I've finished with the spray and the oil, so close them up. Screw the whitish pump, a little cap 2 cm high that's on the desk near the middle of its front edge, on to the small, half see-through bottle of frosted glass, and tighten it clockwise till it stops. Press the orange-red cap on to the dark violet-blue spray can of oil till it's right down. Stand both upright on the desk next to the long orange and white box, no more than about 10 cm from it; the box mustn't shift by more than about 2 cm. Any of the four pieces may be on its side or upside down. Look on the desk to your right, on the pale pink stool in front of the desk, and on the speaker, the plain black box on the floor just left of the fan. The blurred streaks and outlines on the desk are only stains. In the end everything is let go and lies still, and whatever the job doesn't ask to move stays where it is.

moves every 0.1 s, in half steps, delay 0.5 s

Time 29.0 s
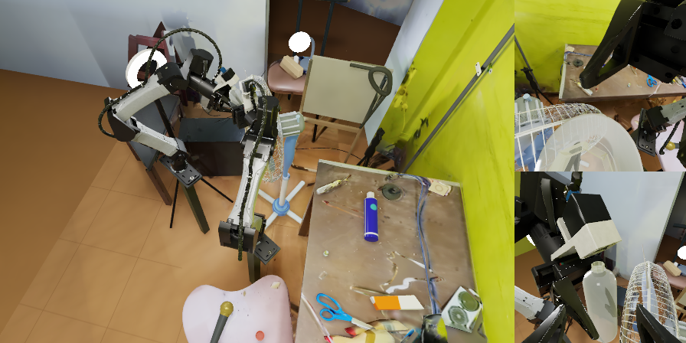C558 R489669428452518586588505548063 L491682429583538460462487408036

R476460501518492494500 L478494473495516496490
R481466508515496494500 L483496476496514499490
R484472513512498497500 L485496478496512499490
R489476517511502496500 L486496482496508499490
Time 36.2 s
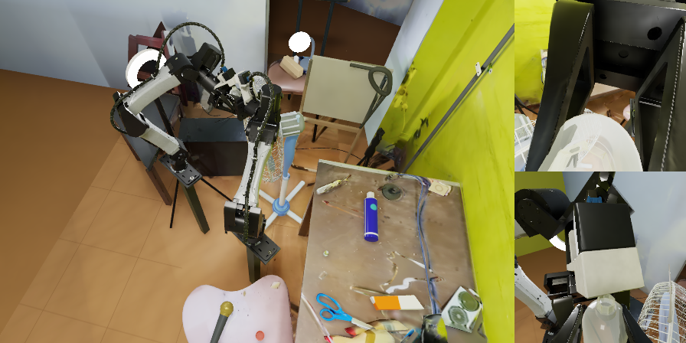C558 R483669435437515576577502563035 L490682427574537444443491419071

R499500502505500504490 L500506503495492491500
R500498503508500506490 L499506507493484479500
R500496500511500509490 L497498510492476468500
R498486499514500511490 L502480514493474457500
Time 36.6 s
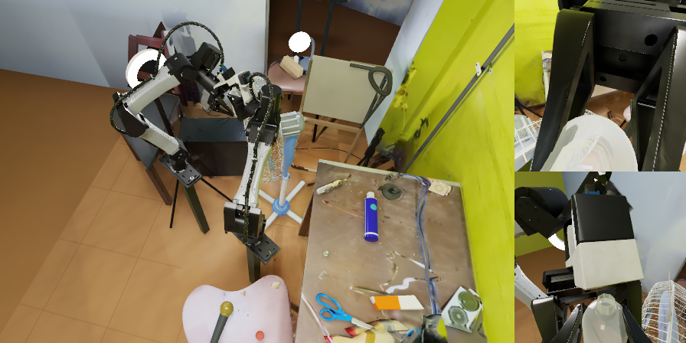C558 R483669435437515576577502563035 L489681427574537444443491419072

R498478496517498511490 L509470517494472452500
R498474496519498512490 L514468524494468452500
R498474496519498512490 L516466528492466453500
R497476495517498514490 L515462530493464451500
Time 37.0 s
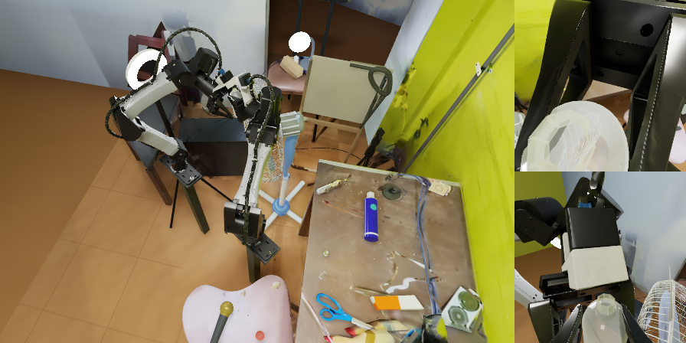C558 R483671436437514577578502563035 L488685427579531447447491416072

R498476493517496514490 L512460530491464450500
R496474492520496513490 L508456529492462448500
R496474492515496510490 L505458532490460449500
R496476492512498507490 L501458534488458447500
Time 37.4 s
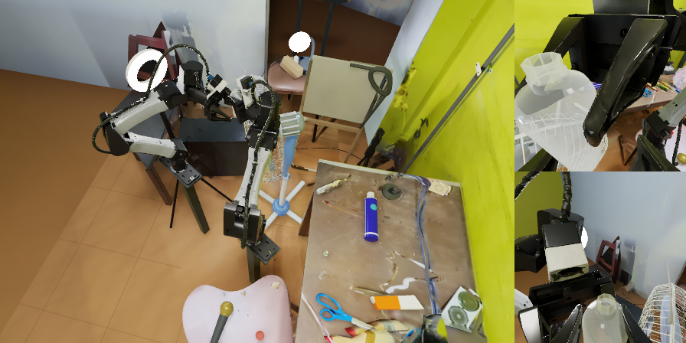C558 R484671436437506578578502563035 L487686427589511456456497410072

R496476492509498505490 L501458534491466460500
R498482493506498502490 L501460534494472472500
R497488495 L501462528496480482500
R498492496 L500476523497484488500
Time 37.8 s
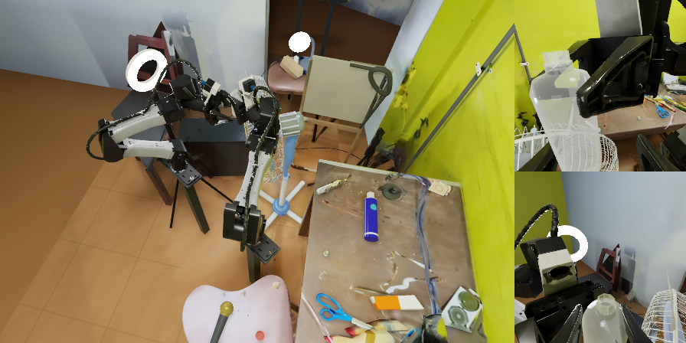C558 R484671437437498578578503563035 L487686428594491466466502406072

R498492496 L501484518496488492500
R498492496 L503490515497490495500
R500494497 L503496512497492498500
R500496497 L504500508497494500500
